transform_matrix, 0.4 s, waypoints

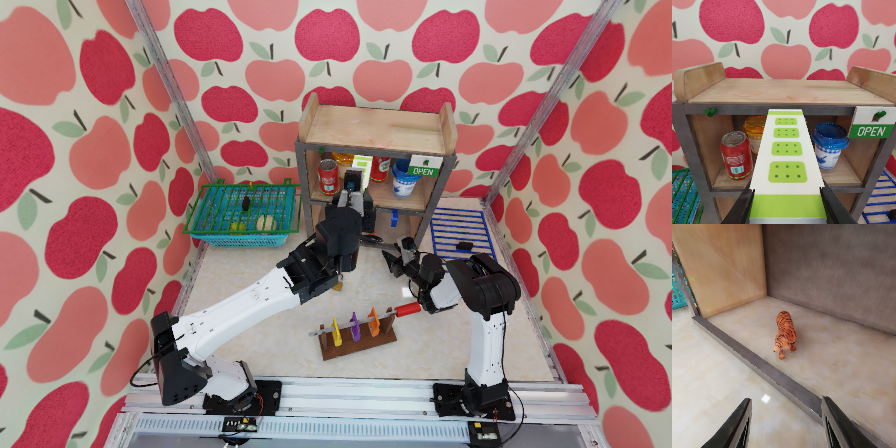R 443 -126 51, 82 55 -18, 56 -83 0, 52. L 346 20 432, 98 -18 -1, -18 -98 1, 39. Camera -94 55 867, 62 1 -78, 2 -100 0
right matrix: 0.146 0.559 0.816 0.443 0.101 -0.829 0.550 -0.126 0.984 0.002 -0.177 0.051; gripper: 0.052
left matrix: 0.008 -0.176 0.984 0.346 0.010 -0.984 -0.176 0.020 1.000 0.011 -0.006 0.432; gripper: 0.039

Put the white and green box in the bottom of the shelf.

right matrix: 0.162 0.559 0.813 0.443 0.106 -0.829 0.549 -0.126 0.981 -0.003 -0.194 0.047
left matrix: 0.009 -0.311 0.950 0.323 0.045 -0.949 -0.311 0.133 0.999 0.046 0.005 0.319; gripper: 0.028
